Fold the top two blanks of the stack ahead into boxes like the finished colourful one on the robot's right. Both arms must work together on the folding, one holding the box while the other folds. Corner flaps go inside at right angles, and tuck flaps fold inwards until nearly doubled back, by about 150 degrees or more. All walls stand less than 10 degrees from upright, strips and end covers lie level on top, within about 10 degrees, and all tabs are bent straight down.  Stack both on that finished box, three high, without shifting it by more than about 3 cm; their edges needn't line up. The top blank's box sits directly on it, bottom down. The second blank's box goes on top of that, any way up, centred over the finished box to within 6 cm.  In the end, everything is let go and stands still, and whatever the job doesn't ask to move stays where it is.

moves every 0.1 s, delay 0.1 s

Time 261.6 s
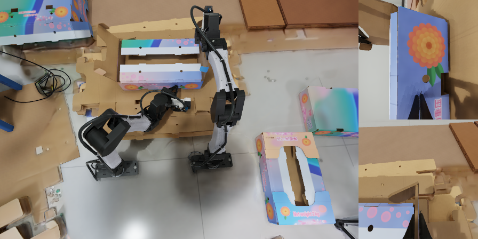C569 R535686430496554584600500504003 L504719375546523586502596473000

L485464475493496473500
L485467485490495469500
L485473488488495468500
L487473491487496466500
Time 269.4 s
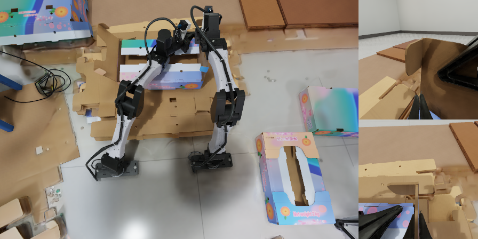C569 R535686430496554584600500504003 L525693432581501559559503419000

L446463437503492497506
L450473436500488497500
L452486439497484498500
L450494442495480498507
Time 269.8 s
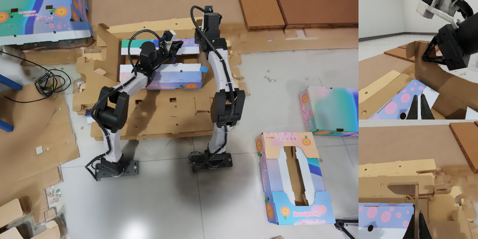C569 R535686430496554584600500504003 L509687412576500565565503424002

L448493443495478497507
L448491442496477496508
L448491442497477496505
L447497443496476494507
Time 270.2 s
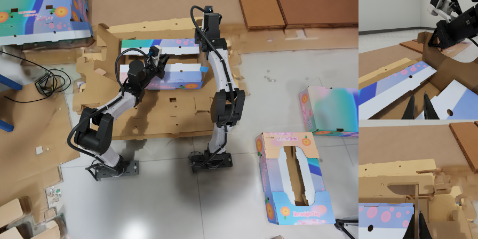C569 R535686430496554584600500504003 L492687394561505579579500439011

L446503445496476492505
L442509454498475487508
L439514463500475482506
L440520473501476477507
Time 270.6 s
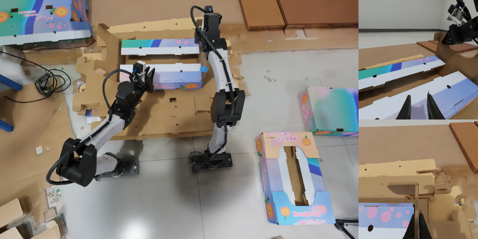C569 R535686430496554584600500504003 L476687377541501591591493459020

L442523479502477475505
L441525483502478474507
L441526483502479473505
L439529484502480473507
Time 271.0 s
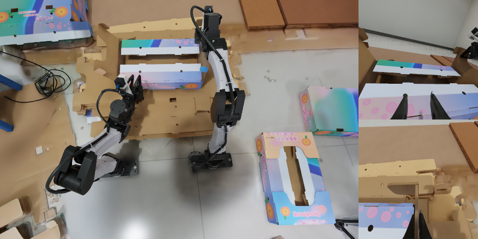C569 R535686430496554584600500504003 L458691371518487597594473479029

L437535486501480473505
L434542493497486479500
L434544498494492485500
L460532498494499490500
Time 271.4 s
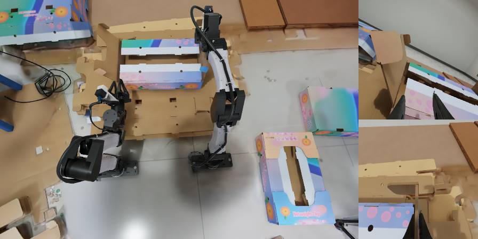C569 R535686430496554584600500504003 L435699369491481598588453499034

L492519495496506494500
L509507493499508496500
L508506493499505497500
L505506492499503498500
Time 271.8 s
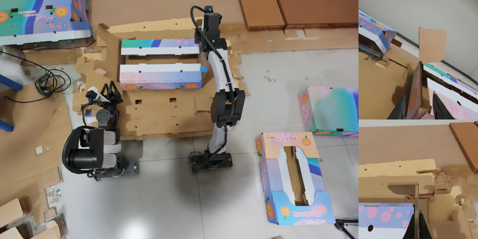C569 R535686430496554584600500504003 L428704370489485598585448501034

L504506492499502498500
L503503494
L502499496
L502498498
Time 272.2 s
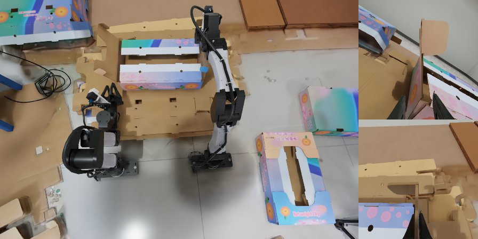C569 R535686430496554584600500504003 L428706369491487599584446501034

L501497498
L501497499
L500498499
hold
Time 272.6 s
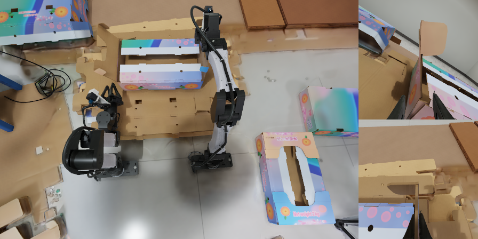C569 R535686430496554584600500504003 L428706368491486599584446500034

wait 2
L499497511
L499495521501500500500
L498492531502500500496
L498492536
L498490536502500500494
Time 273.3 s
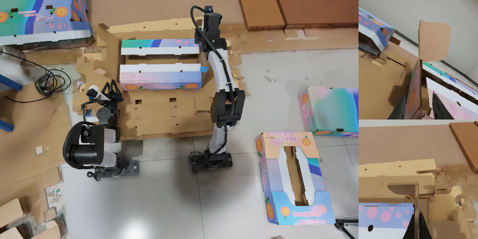C569 R535686430496554584600500504003 L428704374491485598584446500032

L497490536502499500500
L497496526
L498500515
L498502508
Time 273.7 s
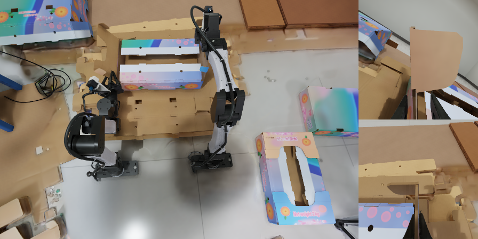C569 R535686430496554584600500504003 L428701382491482598584446498028

L498501508
L498501508500499500472
L498501508500499500472
L498501506500499500492
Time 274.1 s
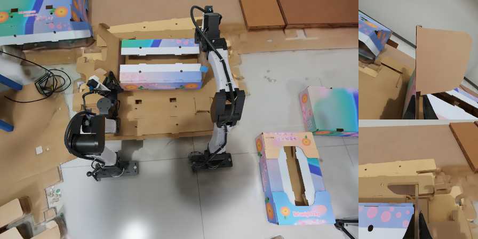C569 R535686430496554584600500504003 L428702383491483598584446499006

L500500504
L500500503
L500500502
hold
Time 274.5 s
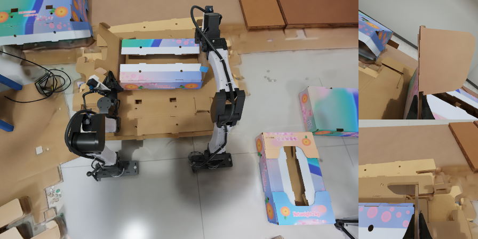C569 R535686430497554584600501504003 L428702384490482598584446499003

hold
L504499501500500506497
L508497501499499512497
R499500500500499499521 L511496500499499517497
R499500500500499499521 L512496499499498521497
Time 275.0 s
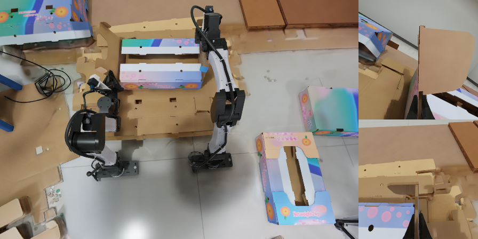C569 R535686430496554584600501504005 L428701384491482598587450499003

R500493489500500499514 L508497498500498516497
R502486477 L504498498500498511497
R503478467 L502499498499498507497
R503464463503501500500 L501500498499499504497
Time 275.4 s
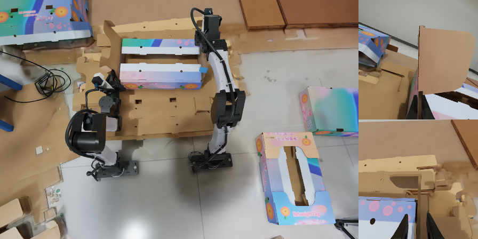C569 R535688427495558582600500505022 L431701385493481598592462500003

R502458462505501500500 L501500497500499503497
R502462463504501500500 L501500497500499503497
R477470467511496500488 L500500497
R453474471518491500488 L500500497
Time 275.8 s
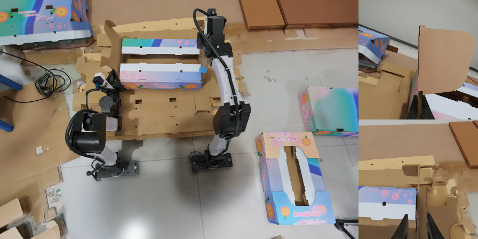C569 R535678416494554584600501506020 L431701385493481598593464500003

R434481476521486501489 L500500497
R433487481521485501495 L500500497
R436499492518484502494 L499500498
R436510500515483502500 L499501498
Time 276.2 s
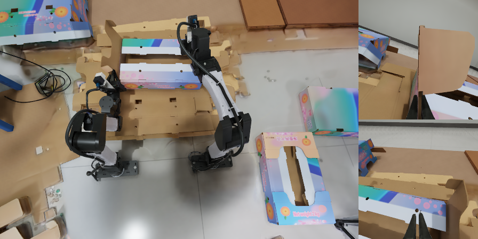C569 R511671410475530592597500526001 L431701385493481598594466500003

R435517507513481502500 L499501498
R431528513511479502500 L499501498
R428536515508478501500 L499501498
R427535514507477501500
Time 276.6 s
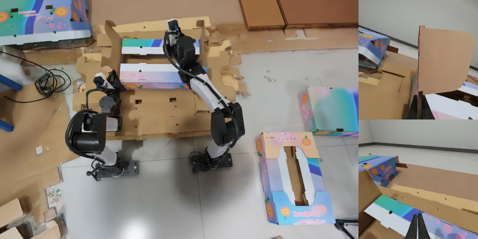C569 R489672413455509589589497546000 L431701384493481598594466500003

R425526512507480501500
R424512513507482502500
R424497512507486503500
R425491513507489504500
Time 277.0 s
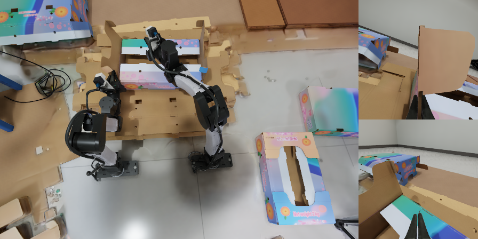C569 R464685417436505576576495564000 L431701384493481598594466500003

R427491514506492504500
R427496515504493504500
R453500511502497502500
R479500507
